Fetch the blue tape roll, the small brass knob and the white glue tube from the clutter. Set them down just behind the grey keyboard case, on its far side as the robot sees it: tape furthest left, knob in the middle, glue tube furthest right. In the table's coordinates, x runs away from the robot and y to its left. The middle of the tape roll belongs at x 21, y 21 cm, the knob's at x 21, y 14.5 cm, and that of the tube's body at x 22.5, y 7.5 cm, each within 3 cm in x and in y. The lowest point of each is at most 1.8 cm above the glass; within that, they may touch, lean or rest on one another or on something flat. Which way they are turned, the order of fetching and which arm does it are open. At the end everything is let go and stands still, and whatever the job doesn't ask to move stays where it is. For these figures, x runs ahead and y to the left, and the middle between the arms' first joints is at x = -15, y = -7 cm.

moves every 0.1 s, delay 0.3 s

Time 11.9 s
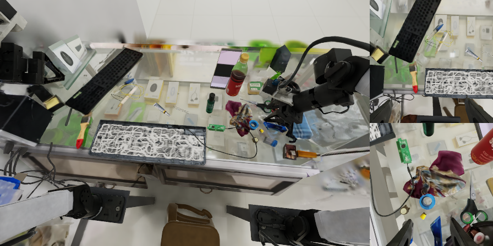C563 R565615318454587519539501592048 L412563317502588547600502493092

R494505493499499503500
R495505493
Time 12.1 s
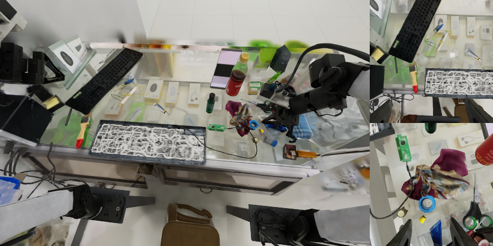C563 R565619318453586519537500593048 L412563317502588547600502493092

R495505494
R495505493
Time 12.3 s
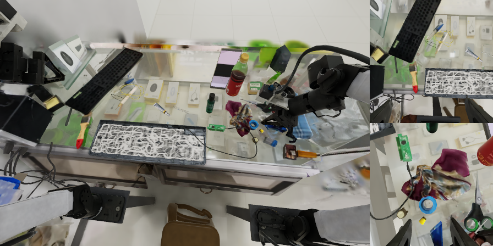C563 R564619317453586518536500593048 L412563317502588547600502493092

R496503495
R497500497
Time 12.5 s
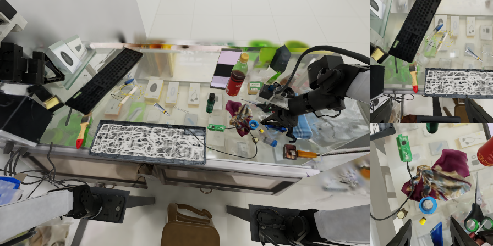C563 R564619317453586518536500593048 L412563317502588547600502493092

R498499499
hold
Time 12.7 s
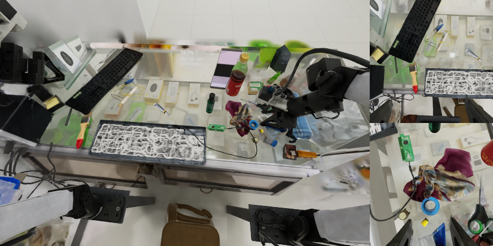C563 R563621316451586517536502593048 L412563317502588547600502493092

hold
R501498500
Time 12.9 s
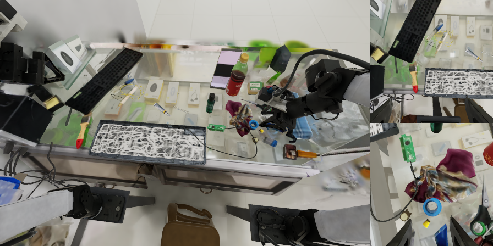C563 R563621316451585517536502593048 L412563317502588547600502493092

R501498500
R501498500
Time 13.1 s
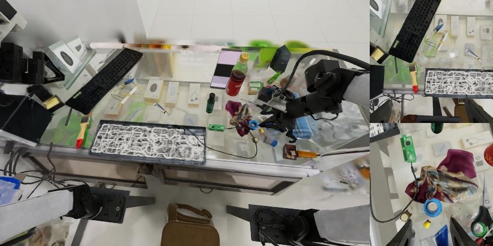C563 R563621316450585517535502593048 L412563317502588547600502493092

R501498500
R501498500
R501498500
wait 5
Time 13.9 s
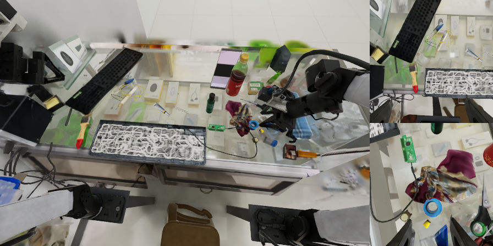C563 R563621316450585517535502593048 L412563317502588547600502493092

R500510502
R499519503
R497528502
R494535500496500500500
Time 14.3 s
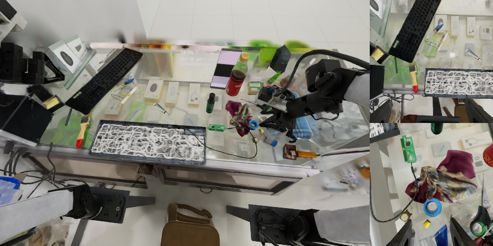C563 R563621316450585517535502594048 L412563317502588547600502493092

R493535498495500500500
R493532497494501500500
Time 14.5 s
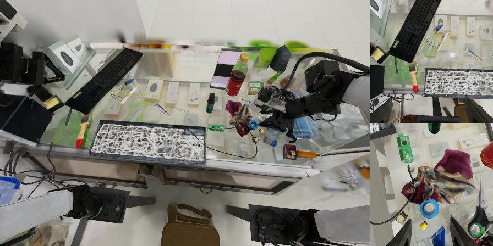C563 R563622317451585520535498594048 L412563317502588547600502493092

R495525498495502500500
R497521498495502500500
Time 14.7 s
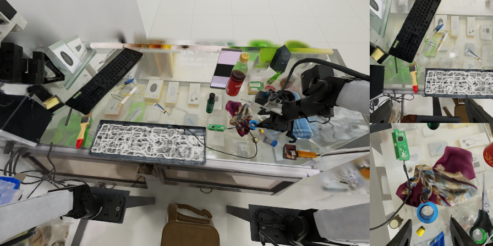C563 R562627318451585521535497594048 L412563317502588547600502493092

R498516497495502500500
R499513497495502500500
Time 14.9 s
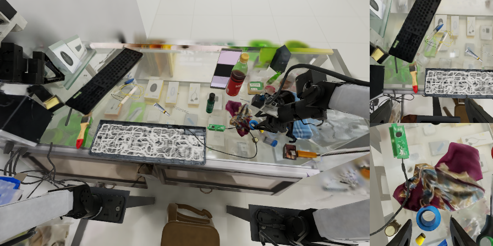C563 R561630318451585520534497594048 L412563317502588547600502493092

R499511498495502500500
R499511498495502500500
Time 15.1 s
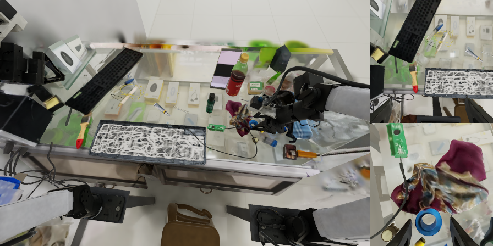C563 R561632318451585520534498594048 L412563317502588547600502493092

R499511498495501500500
R499510498496501500500
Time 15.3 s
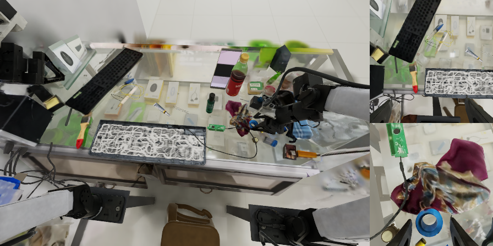C563 R561632318451585520534498594048 L412563317502588547600502493092

R499507499497501499500
R500503501
R500502501
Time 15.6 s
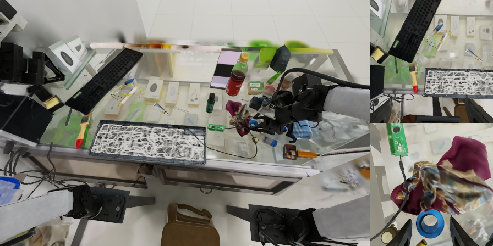C563 R561634317450585518535500594048 L412563317502588547600502493092

hold
R501499502
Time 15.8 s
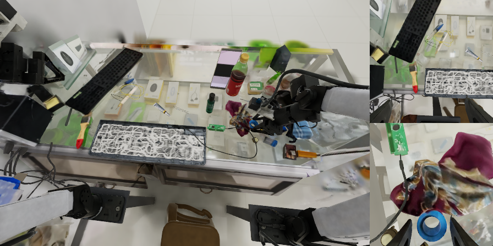C563 R560635317451585517535502594048 L412563317502588547600502493092

R501499502
R500499502
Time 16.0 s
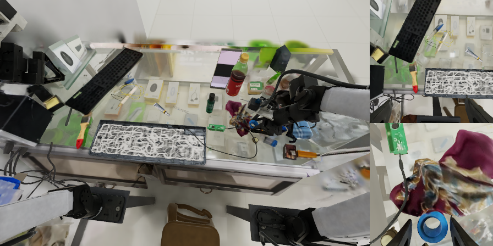C563 R560635317451586517536502593048 L412563317502588547600502493092

R500499502
R500499502
